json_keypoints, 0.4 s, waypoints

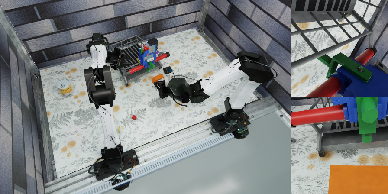R 264 -10 138, 89 32 -33, 26 -94 -21, 14. L 420 79 185, 3 -83 -56, 41 -50 76, 22. Camera -344 303 955, 55 -22 -81, -38 -92 0
{"right": {"points": [157.7, -47.8, 177.6, 259.9, 6.1, 141.1, 268.6, -25.7, 134.0]}, "left": {"points": [417.3, 178.2, 251.3, 429.0, 68.1, 200.5, 411.8, 89.0, 168.6]}}

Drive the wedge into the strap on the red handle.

{"right": {"points": [192.0, 6.8, 158.1, 301.1, 43.8, 121.6, 306.4, 15.8, 120.3]}, "left": {"points": [412.4, 174.4, 248.0, 417.0, 63.1, 198.8, 397.7, 83.7, 168.1]}}
